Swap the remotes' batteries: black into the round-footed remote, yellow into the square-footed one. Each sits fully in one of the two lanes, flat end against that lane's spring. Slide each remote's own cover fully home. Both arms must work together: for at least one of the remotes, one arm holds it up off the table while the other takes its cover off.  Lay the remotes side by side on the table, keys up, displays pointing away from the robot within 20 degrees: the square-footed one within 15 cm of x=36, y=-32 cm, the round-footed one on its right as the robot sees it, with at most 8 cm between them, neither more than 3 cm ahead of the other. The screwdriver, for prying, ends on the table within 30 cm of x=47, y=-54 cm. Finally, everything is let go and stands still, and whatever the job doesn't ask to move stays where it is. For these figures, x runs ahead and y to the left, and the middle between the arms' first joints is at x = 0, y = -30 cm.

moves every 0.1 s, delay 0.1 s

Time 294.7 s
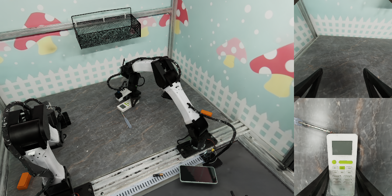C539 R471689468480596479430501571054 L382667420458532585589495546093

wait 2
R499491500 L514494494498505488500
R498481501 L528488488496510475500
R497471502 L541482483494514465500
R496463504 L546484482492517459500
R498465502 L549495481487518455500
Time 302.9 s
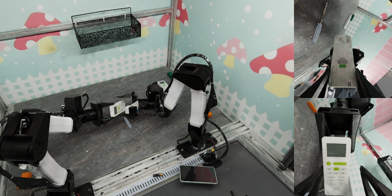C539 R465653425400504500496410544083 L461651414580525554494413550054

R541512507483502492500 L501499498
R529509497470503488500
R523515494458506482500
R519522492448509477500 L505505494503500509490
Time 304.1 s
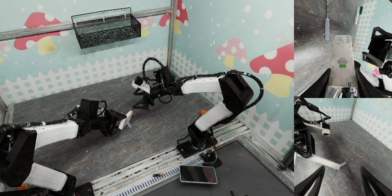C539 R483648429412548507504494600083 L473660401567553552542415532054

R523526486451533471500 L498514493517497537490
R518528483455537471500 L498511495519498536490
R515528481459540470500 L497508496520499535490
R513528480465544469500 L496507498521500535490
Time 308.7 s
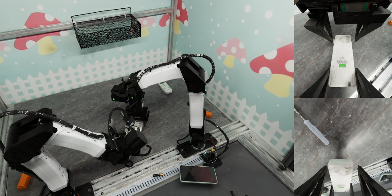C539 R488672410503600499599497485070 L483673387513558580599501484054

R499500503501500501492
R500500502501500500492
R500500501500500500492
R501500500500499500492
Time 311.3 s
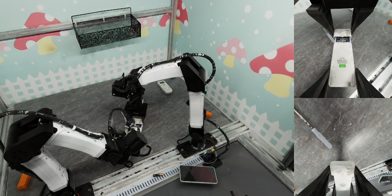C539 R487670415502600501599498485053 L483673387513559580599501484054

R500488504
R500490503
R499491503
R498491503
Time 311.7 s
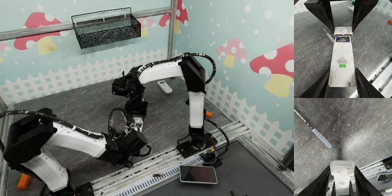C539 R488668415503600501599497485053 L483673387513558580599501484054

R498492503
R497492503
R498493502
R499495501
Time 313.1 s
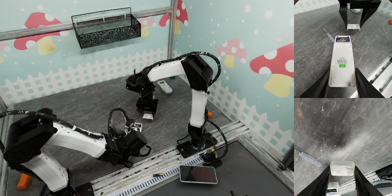C539 R502677429505600499598495479053 L482674387512558580599501484054

R489527504500495504500 L502528501
R491524501499497503500 L504526501
R496523498 L506517502501500496490
R498522497 L506512502501500496490
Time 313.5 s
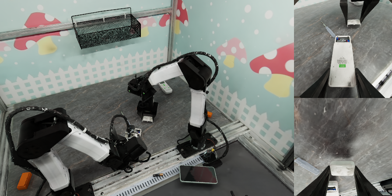C539 R501683431501600501599499484053 L481683386511560579599504484054

R499519496 L506509502501500496490
R499517496 L505509502501500496490
R500515495497500499500 L503509501
R501514495497500499500 L503508501
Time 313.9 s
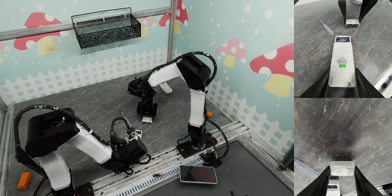C539 R500685431500600502599500484053 L482686386512559580599503484054

R501514495497500499500 L503505501
R502514494497500498500 L503504501
R501511495497500499515 L502504500
R500506496498500500515 L501504500
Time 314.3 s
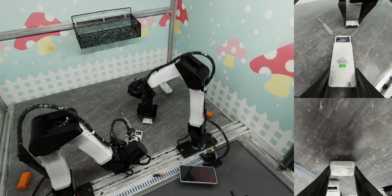C539 R500687431502600501599499485056 L483687387513558580599501484054

R498502498499500501510 L500504500
L500503499
L501503500
L501502500
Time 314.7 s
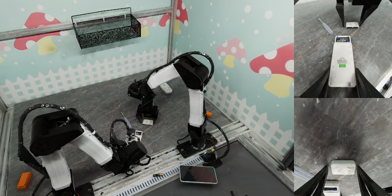C539 R500688430501600500599499485067 L483687387513558580599501484054

R500490500
R499480501
R498471501
R496464502
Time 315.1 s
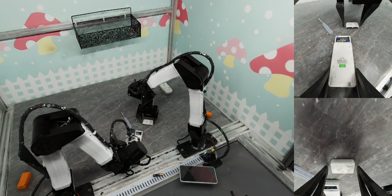C539 R500687430502600499599498485067 L483688387513558581599500484054

R486469482500500500495
R478475463500500500495
R470482448500500500492
R468486445500503500492
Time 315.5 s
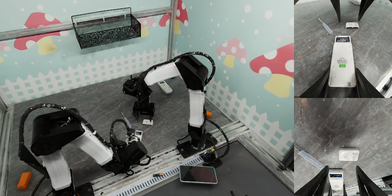C539 R494680425502600499599498488062 L483688387513558581599500484054

R478493464500506500492
R488502481500507499492
R498509494500507499493
R500510501501505499500
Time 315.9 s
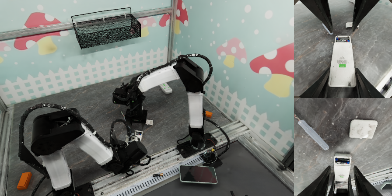C539 R487679412501600499599498489051 L483688387513558581599500484054

R500509501501504500500
R499508502
R499506502
R500505502
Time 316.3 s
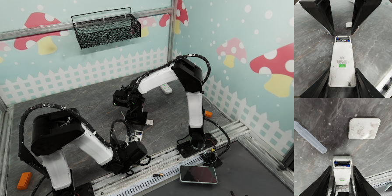C539 R487682412502600499599498486049 L483688387513558581599500484054

R500503501
R501503501
hold
hold
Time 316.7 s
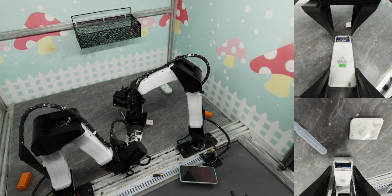C539 R487683412501600499599499485049 L483688387513558581599500484054

hold
hold
R501502500
R501504500501500498500
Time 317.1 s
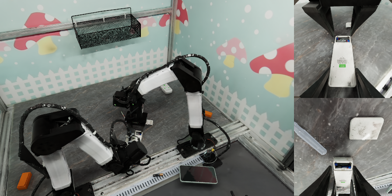C539 R487683412501600499599499485049 L483688387513558581599500484054

R501505500
R501504501
R500503501
R500502501
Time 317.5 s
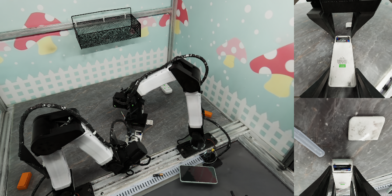C539 R487685412503600498599497484049 L483688387513558581599500484054

R500504501
R500505501
R500506501
R500506501
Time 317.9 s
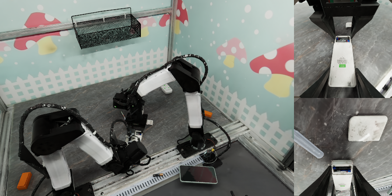C539 R487686412503600498599497484049 L483688387513558581599500484054

R499504501
R500504501
R500504501
R500504501
R500504501
R500504501
R500504501
R500504501
R500504501501499499495
R500504501501499499495
R500503501501499499490
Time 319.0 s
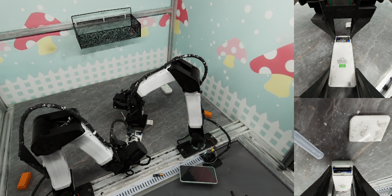C539 R487686412502600499599498484046 L483688387513558581599500484054

R501503501501499499491
R502503501500499499493
R502503501500499499495
R501503501500500499495
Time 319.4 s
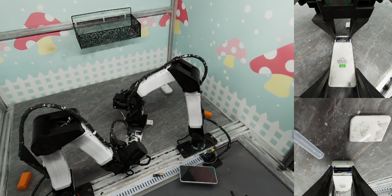C539 R487686412502600499599498484042 L483688387513558581599501484054

R501503501500500499505
R502503501
R501503501
R501503501
R501503501
R501503501
R501503501
R501503501
R502503500
R501503500
R501503501
R502503501
R501503500
R501503501
R501503501
R501503500
R501503501
R501503501
R501500501
R501496500
R501492501
R501489501
R501481501
R501472500
R500469510
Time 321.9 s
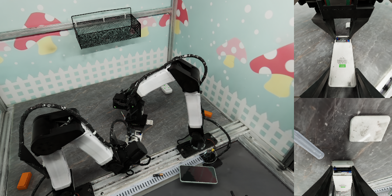C539 R487686412503600499599497484042 L483688387513558581599500484054

R498468518
R495477538
R493487555
R491495565500498500500
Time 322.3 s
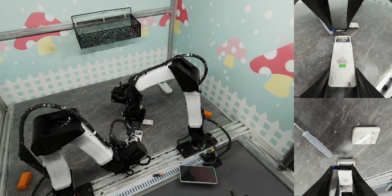C539 R485681416502600499599498483042 L483687387513558581599499484054

R490497566500497501500
R490495553501495502500
R490494543501495503500
R494496523500495502500
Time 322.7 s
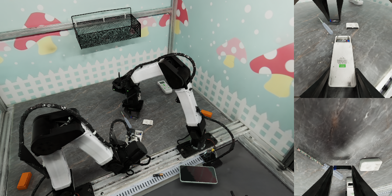C539 R482685439503600499598496480042 L483687387513558581599499484054

R496499511500496502500
R497500505500497502500
R497500505501498503500
R498502504500498503500
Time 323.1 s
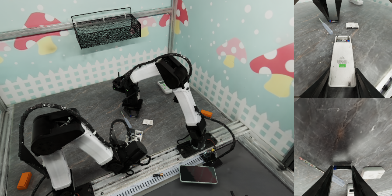C539 R481687442504600499598496483042 L483688387513558581599500484054

R499502503
R499502503
R500503502
R500503502499499501514
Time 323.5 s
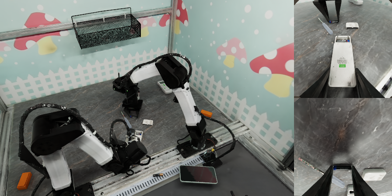C539 R481688443503600499599497484042 L483688387513558581599500484054

R500503502499499501511
R500501502499499501507
R500496502
R500496502
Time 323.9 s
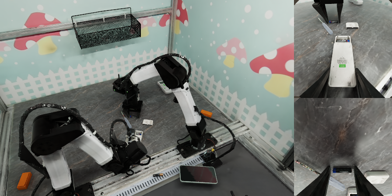C539 R481689443503600499599497484054 L483688387513558581599500484054

R500496502
R499487503
R498478503
R497469504
R496460505
R499460496
R504463485
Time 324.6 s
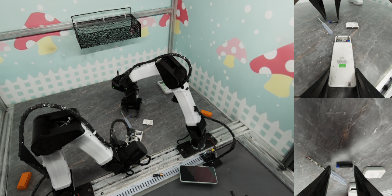C539 R479685444503600500599497484054 L483688387513558581599500484054

R511470462
R513471445
R515474432501501504500
R511476433501502505500
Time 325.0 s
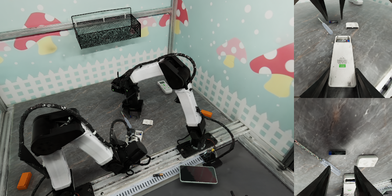C539 R483682432506600498599493487054 L483688387513558581599500484054

R508481442502504506495
R505484449501505506495
R502490468501506506500
R498495485501506506500
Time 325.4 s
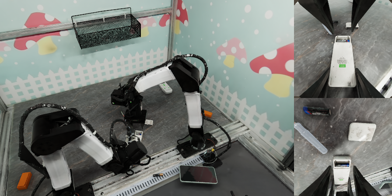C539 R488681411507600499599493490049 L483688387513558581599500484054

R495497498500505506500
R494497502500504506500
R494495501500503505500
R495494501500502505500
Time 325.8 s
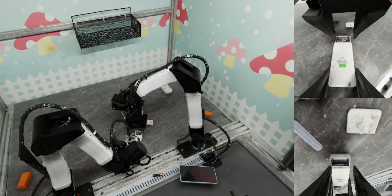C539 R488684409505600500599495487049 L483688387513558581599500484054

R496494501500502504500
R497494501500502503500
R497492501500502503500
R497492501500501503500
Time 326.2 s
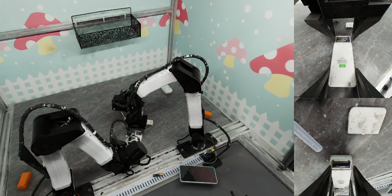C539 R487685409504600500599496486049 L483688387513558581599500484054

R498492501
R499491501
R498491501
R498490501
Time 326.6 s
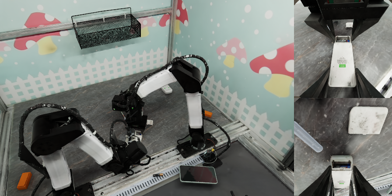C539 R487685409503600500599497486049 L483688387513558581599500484054

R498491500
R499491500
R499491500
R499492500
R499495500
R499498500
